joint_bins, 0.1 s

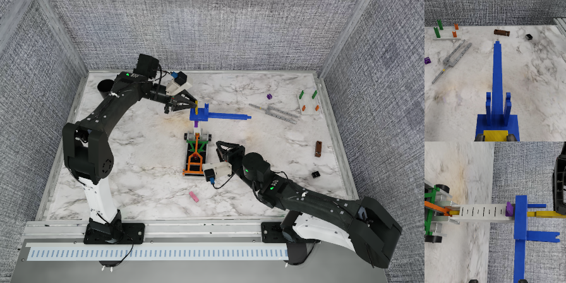R joints 51 60 22 23 13 -79, 247 -56 178, 77 59 -25, 27 5 96, 28. L joints -16 112 100 -48 64 56, 382 32 241, -5 -93 -37, -100 5 1, 15. Camera -144 -15 923, 48 -2 -87, -1 -100 2

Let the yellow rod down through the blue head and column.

128 128 128 128 128 128 78 128 129 129 126 128 129 0
